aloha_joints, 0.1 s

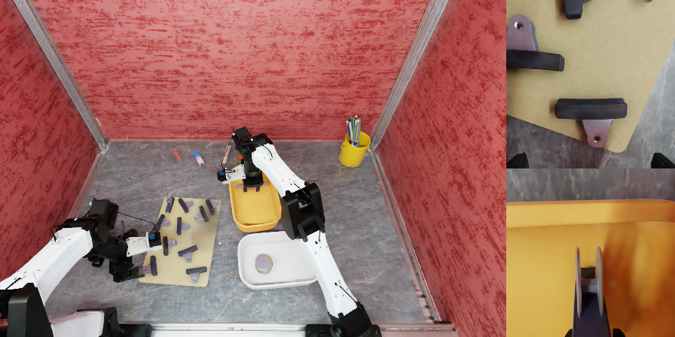R joints 28 152 147 -74 2 -71, 487 -57 57, 19 5 -98, 97 15 20, 18. L joints 3 70 39 -54 18 75, 192 265 68, 9 -29 -95, -96 -29 0, 78. Camera -128 -62 888, 63 0 -77, 0 -100 0
[0.059, 1.230, 0.682, -0.940, 0.309, 1.312, 0.86, 0.482, 2.648, 2.565, -1.292, 0.036, -1.234, 0.20]

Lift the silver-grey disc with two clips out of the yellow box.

[0.059, 1.230, 0.682, -0.940, 0.309, 1.312, 0.87, 0.481, 2.594, 2.570, -1.294, 0.043, -1.236, 0.20]
